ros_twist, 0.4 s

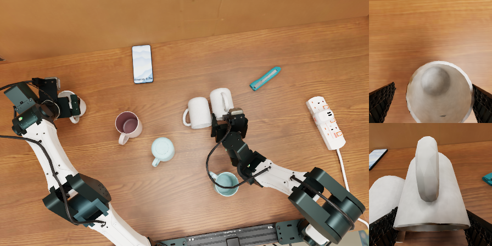R 415 -45 69, 89 4 -46, 1 -100 -6, 77. L 536 498 99, 50 -1 -87, -4 -100 -1, 97. Camera 225 124 957, 20 -3 -98, -15 -99 0

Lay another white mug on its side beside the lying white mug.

right_twist: {linear: {x: 0.002, y: 0.001, z: 0.003}, angular: {x: 0.02, y: 0.00, z: 0.00}}
right_gripper: {position: 0.035}
left_twist: {linear: {x: 0.005, y: -0.007, z: -0.016}, angular: {x: 0.00, y: 0.00, z: -0.01}}
left_gripper: {position: 0.097}
